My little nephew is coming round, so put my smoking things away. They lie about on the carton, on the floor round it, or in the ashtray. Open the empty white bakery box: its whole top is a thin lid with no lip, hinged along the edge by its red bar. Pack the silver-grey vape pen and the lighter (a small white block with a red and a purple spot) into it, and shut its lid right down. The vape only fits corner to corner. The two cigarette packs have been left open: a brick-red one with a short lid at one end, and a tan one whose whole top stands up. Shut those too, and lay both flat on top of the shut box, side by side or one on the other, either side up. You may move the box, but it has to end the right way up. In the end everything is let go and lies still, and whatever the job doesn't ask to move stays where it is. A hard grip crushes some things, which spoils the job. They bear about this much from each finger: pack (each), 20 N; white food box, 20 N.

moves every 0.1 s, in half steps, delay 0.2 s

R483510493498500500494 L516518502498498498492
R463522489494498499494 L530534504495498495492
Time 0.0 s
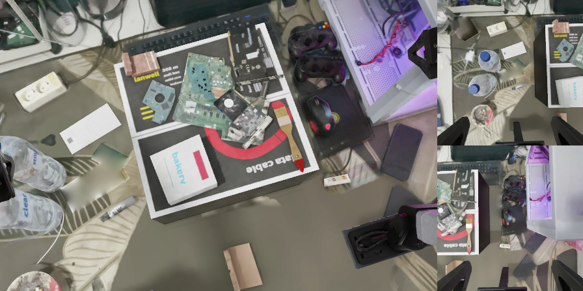C575 R586635325487589544597501526092 L418633274488588546596499526092

R444534482492498499489 L546552507493496493485
R438536481494502499492 L551550509497494493489
R440534481496506499488 L551548511501490496484
R442530482498510500492 L549548513503488496490
R442526484500512500488 L546548515501486496485
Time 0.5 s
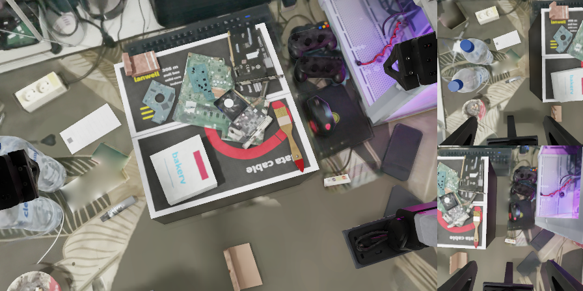C575 R574643321486592535594502533075 L427645275494592539597496525069

R442528484500512502492 L546550517501486494489
R441530486498512502488 L546550517501486494484
R441534486498512502492 L548550515501486494489
R439536487496510499488 L548550515501486494485
R437542489494510499492 L548550517501486494490
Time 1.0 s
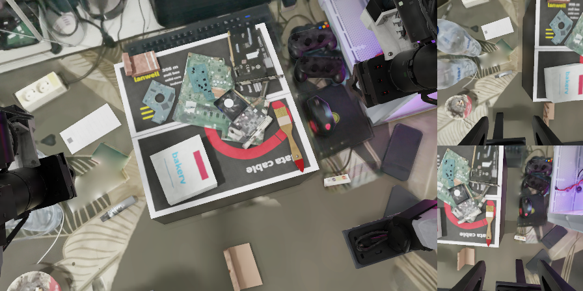C575 R562649316486594531594503534058 L437657277497594533596493528047

R437546491492510499488 L548552517501486494485
R437546489492510499492 L550556519499486494490
R435544489494510499488 L550560519497486492489
R435544487494510499491 L551564522495486491494
R433546486494508499488 L552566520495488493495
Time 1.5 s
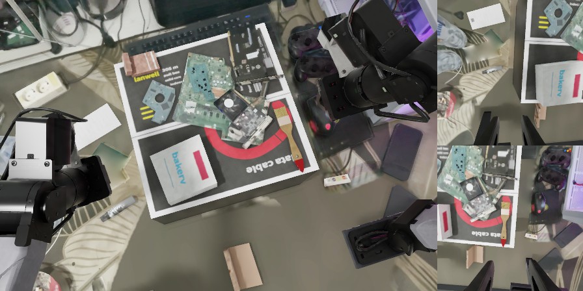C575 R546658311486596525593504535037 L450669278500596529594490533023

R435546487492508497492 L554566520495488493500
R435546487492508497488 L550568519493488493500
R433546486492508499492 L546572519491488495500
R431540486494508501490 L533578513482492499500
R427536488494506501494 L523584507475496503500
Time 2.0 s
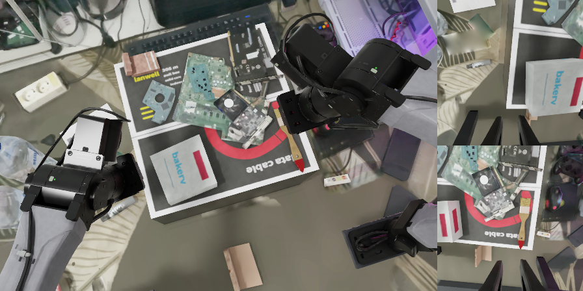C575 R534667307488597519593505536020 L459682280503597523592488537019

R425534487493506503494 L512558504482496501500
R421532487493506503500 L506530499490498501500
R422532483491504505500 L506504499
R420532480491504505500 L505502497
R420534478489504505500 L505502495
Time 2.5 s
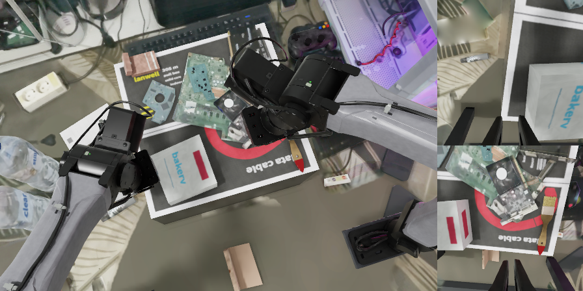C575 R520677303491599514593504536008 L462693282501599512591494541019

R419534476489504505500 L505502495
R442522482491504505500 L505502495
R452524483490504503500 L503502494
R460524486490504501500 L503502496
R456528486490504499500 L501502496
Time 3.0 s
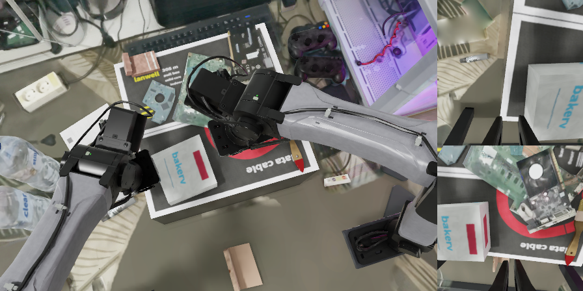C575 R508684300490599510593506536008 L462693282502599512591494541019

R468524485490502499500
R480524485490502497500
R487522490492502497500
R489524492493502495500
R491524493493502495500
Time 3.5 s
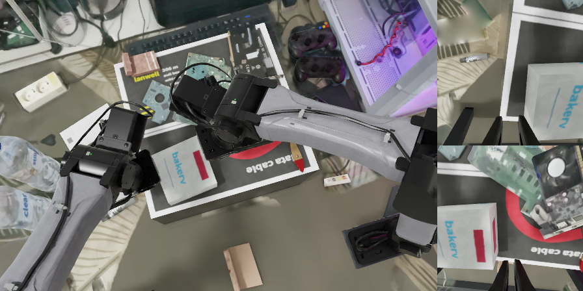C575 R503688299492599506593506536008 L462693282502599512591494541019

R491522491493502495500
R491520491495502495500
R489518490494502497500
R489518490494502497500
R491512493494502497500
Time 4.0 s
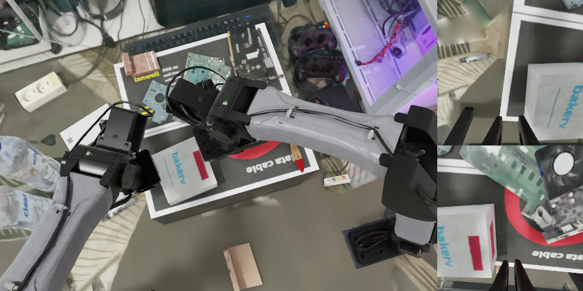C575 R502693299495600505593503536008 L462693282501599512591494541019

R493508493494502497500
R493504493
R495504493
R495504491
R495506491
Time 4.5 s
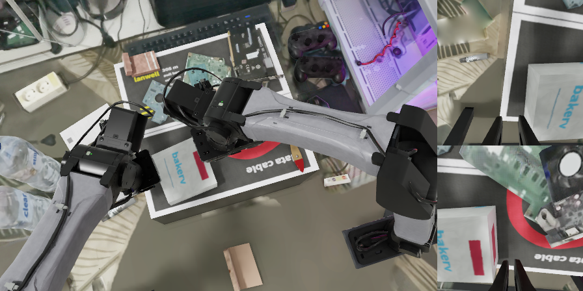C575 R502694299495600505593503536008 L462693282501599512591494541019

R497504492
R501504492
R505500495
R509500495
R508500497
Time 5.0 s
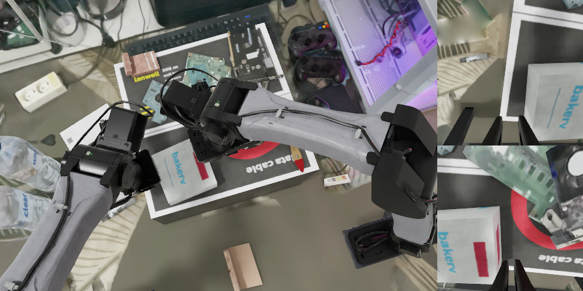C575 R500694298494600503594504535008 L462693282501599512591494541019

R507500497
R506500499
hold
hold
hold
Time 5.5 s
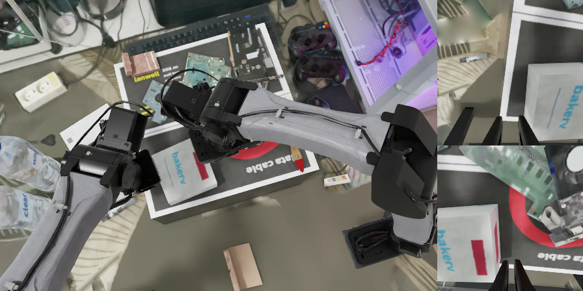C575 R501694298495600502594503535008 L462693282501599512591494541019

hold
R504510501500500498500 L496510497496500501505
R506522501499500494500 L494520497492500503505
R508534503497500492507 L490528497490502503510
R510542503495500489507 L488530496488502502508
R512540504495500489508 L486528498490502503511
R510532503497500492500 L486528498490504503507
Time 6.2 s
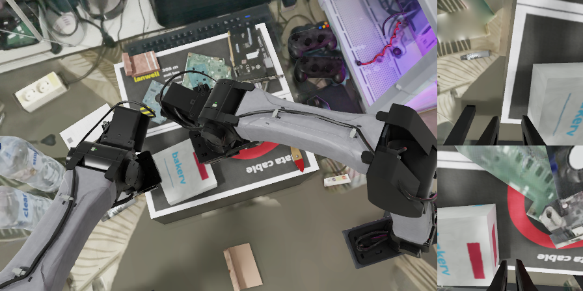C575 R501698298499600501594501535014 L462698281500600506591497541030

R508518503 L486524500490502503508
R506510503 L486520502492502503505
R503506505500500498516 L487510504
R503506505500500498516 L491500509
R503506505500500498508 L492496511
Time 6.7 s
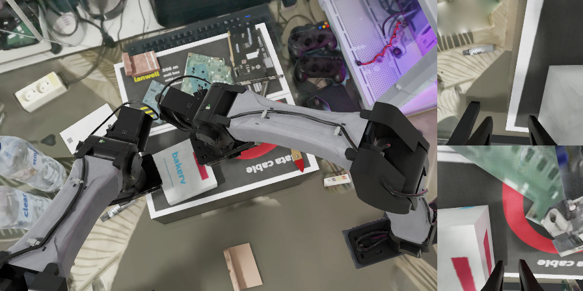C575 R502701297502600500594499535022 L461703279498600498592502540041

R504506503 L492494511
R502504502 L492494511
L492494511
R502502502500500500512 L497494510504502499516
R502502502500500500512 L499494510504502499516
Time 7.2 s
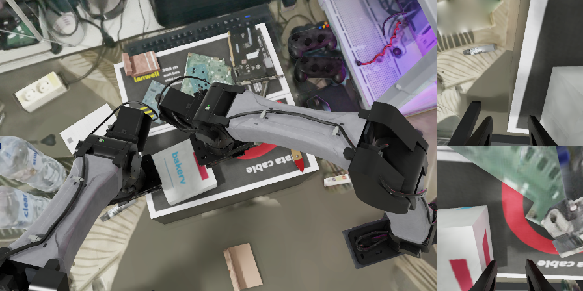C575 R502701297502600499594498535034 L460703279498600497592503540041

R502500502500500500506 L501494508502500498509
L501494508
L501496506
hold
R500500500500500500507 L500502498500500500512
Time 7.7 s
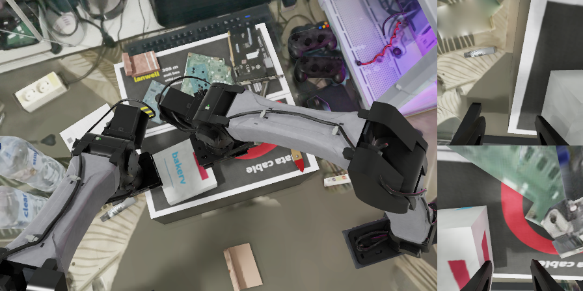C575 R502702297502600499594498535045 L460703281498600499592502539057

R500500500500500500507 L500502498500500500512
L500502498500500500507
hold
hold
hold
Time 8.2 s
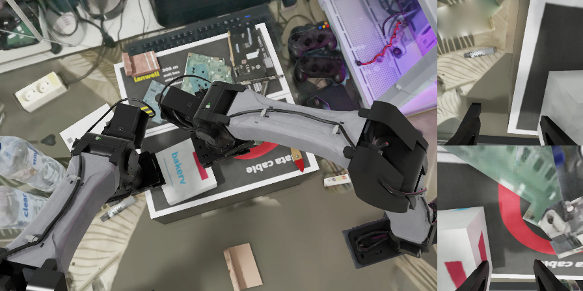C575 R503701298503600499594498534052 L460703281498600499592502539068

L500502498500500500507
L500502498500500500507
L502502498500500500505
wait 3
L502494498502500500505
L504486499506500499505
L506480501508502497507
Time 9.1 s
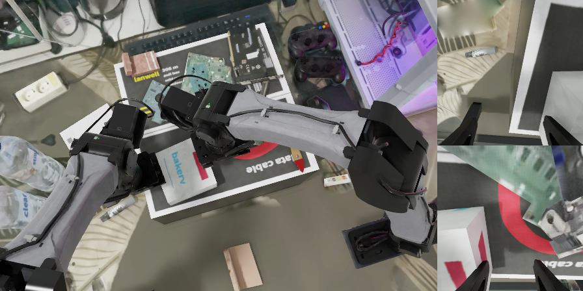C575 R503701298503600499594498534052 L459703280498600498592503540076

L508474501511502495505
L510468503513502494507
L511464506515502494505
R496500501 L513462506515502494506
R496500501 L513464506515502494500
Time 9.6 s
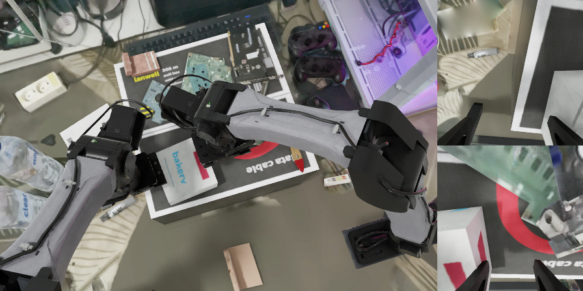C575 R503701298504600499594497534052 L458701280497600501592502540086

R496500501 L515466506515504494500
L517466507515504494500
L519468507513504494500
L521468509513506494500
L521472507511506494500
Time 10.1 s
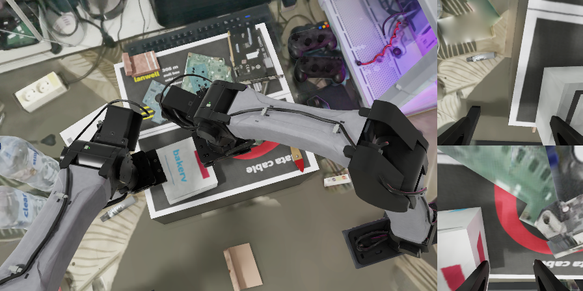C575 R504701298504600499594497534052 L459696281498600507592499540090

L523470509513506494500
L525468512513506494500
L525468512513506494500
L525472510511506494500
L523474509509506493500
